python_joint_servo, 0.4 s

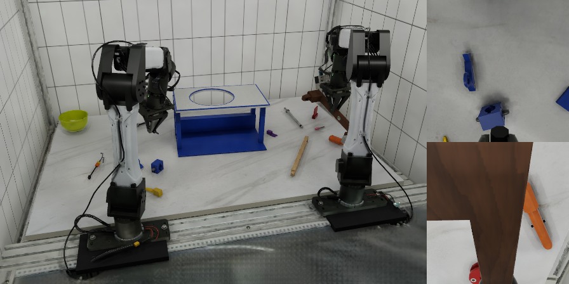R joints -17 101 91 -79 0 -25, 308 -400 147, 0 0 -100, 14 -99 0, 12. L joints -21 100 84 -68 -13 -51, 335 210 134, 19 17 -97, 50 -86 -5, 11. Camera -759 259 685, 85 -19 -49, -22 -98 0
right.servo_j([-0.297, 1.760, 1.580, -1.387, -0.002, -0.437])
right.gripper.move(0.012)
left.servo_j([-0.372, 1.738, 1.473, -1.183, -0.231, -0.889])
left.gripper.move(0.011)

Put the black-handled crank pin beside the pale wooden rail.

right.gripper.move(0.000)
left.servo_j([-0.518, 1.670, 1.449, -1.164, -0.189, -0.787])
left.gripper.move(0.000)
